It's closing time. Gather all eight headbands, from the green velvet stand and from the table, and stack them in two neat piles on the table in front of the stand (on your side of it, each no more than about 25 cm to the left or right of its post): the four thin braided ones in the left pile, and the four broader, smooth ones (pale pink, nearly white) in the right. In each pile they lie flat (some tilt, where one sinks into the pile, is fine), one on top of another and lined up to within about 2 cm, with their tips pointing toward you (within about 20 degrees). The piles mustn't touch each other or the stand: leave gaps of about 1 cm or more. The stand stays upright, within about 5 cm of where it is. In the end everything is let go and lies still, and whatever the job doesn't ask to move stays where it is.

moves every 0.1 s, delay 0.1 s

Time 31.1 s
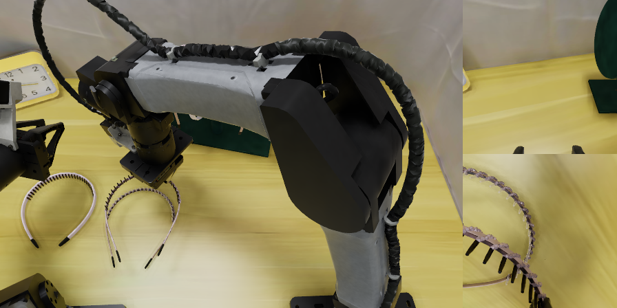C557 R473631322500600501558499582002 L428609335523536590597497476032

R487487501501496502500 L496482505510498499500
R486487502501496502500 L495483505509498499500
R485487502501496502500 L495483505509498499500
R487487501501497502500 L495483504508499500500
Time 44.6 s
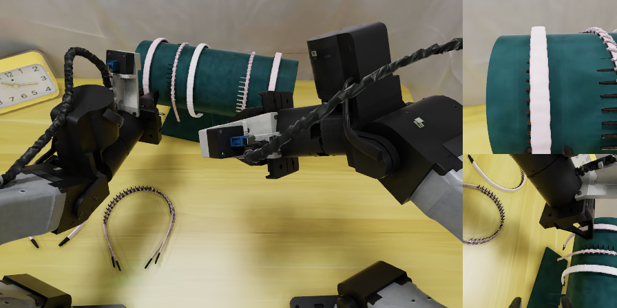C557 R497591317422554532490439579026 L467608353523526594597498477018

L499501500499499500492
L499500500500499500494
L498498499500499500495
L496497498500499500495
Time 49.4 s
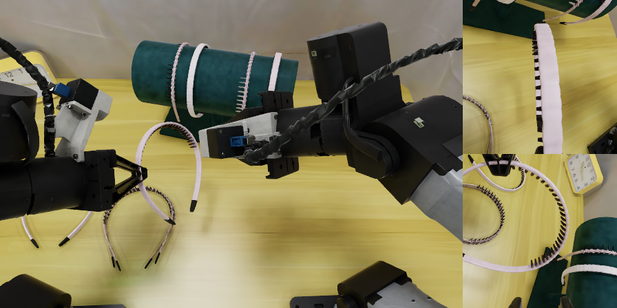C557 R497591317422554532490439579026 L472598306560564548580447471007

L504495503
L504496502
L503497501
L502498500
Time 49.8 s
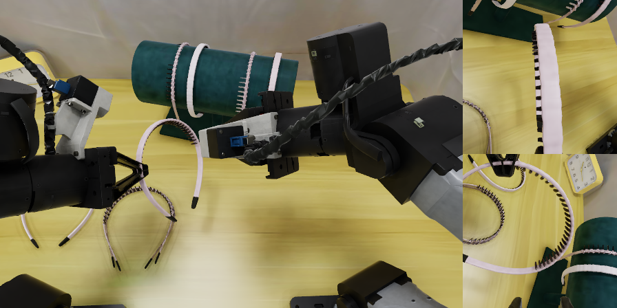C557 R497591317422554532490439579026 L472597307560563549579447470007

L501499500
hold
hold
hold
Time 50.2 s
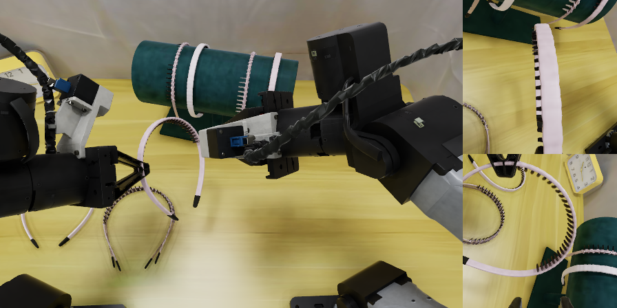C557 R497591317422554531490439579026 L473597307561562549579446470007

hold
hold
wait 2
R489498509500498503500
R477496519500497505500
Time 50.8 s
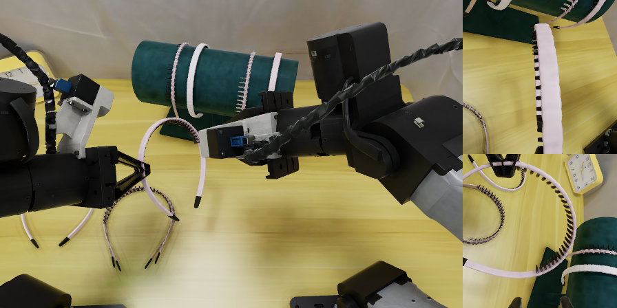C557 R497592317422554531490439579026 L473597306562562548578446469007

R476493520501497506500
R472488521503497508500
R473479520507498509500
R474475518508498510500
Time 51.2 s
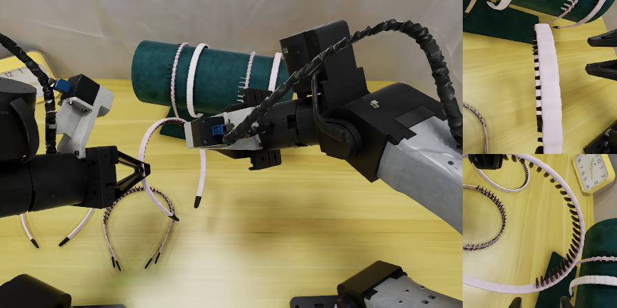C557 R491597322421555527488444582026 L473597306562562548578446469007

R476480516507499508500
R479484514506500507500
R480485512506500506500
R486486511506501504500
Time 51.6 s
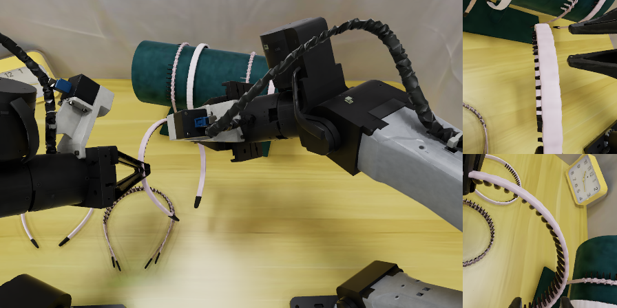C557 R485596325418551526489442581026 L473597306562562548578446469007

R489487511505501504500
R490488510505501503500
R488490510505501503500
R487490510505501503500
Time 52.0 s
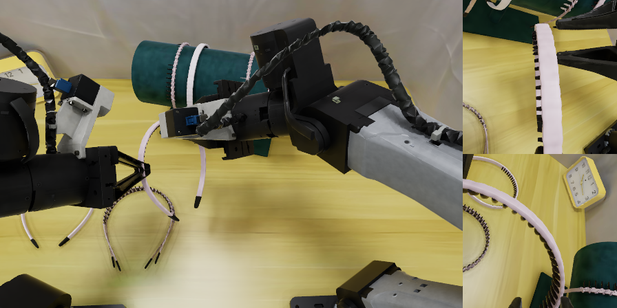C557 R483596326418550526489441580026 L473597306562562548578446469007

R488490510505502503500
R490489510505502503500
R492488509504502503500
R493488508504501503500
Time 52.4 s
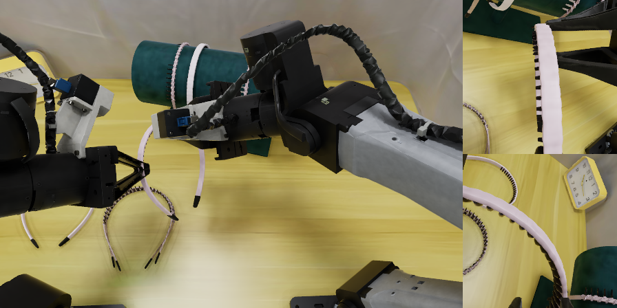C557 R481598326418551526489441580026 L473597307561563549579447469007

R494488508504501503500 L501499499
R494487508505501503500 L502499499
R494487508505501503500 L502499499
R495487508505501503500 L502499499
R495487507504501503500 L501499499
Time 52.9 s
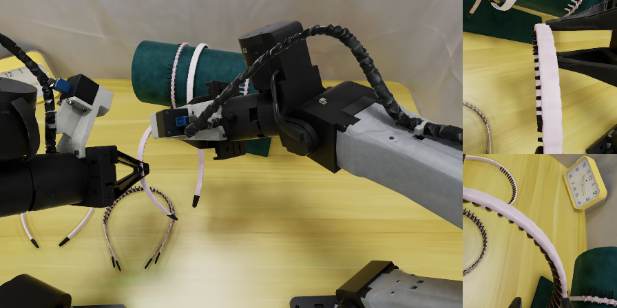C557 R480598327418551526489441580026 L472597307561563549579447470007

R496487506504501503500 L502499499
R497489505504501503500 L502499499
R500496501
R502502498 L498500501
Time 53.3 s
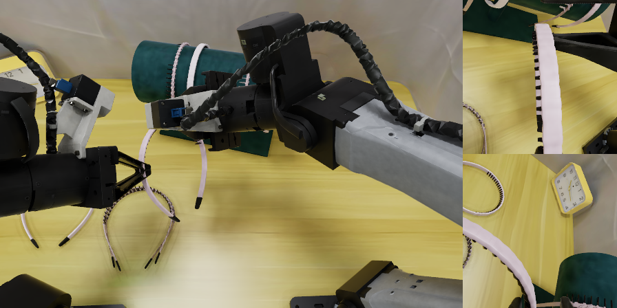C557 R479594329416546529492437577026 L473597306562562547578445469007

R502504497 L498500502
R502504497 L498500502
R502504497 L498500502
R502504497 L498500501
R502504497 L498500501
R502504497
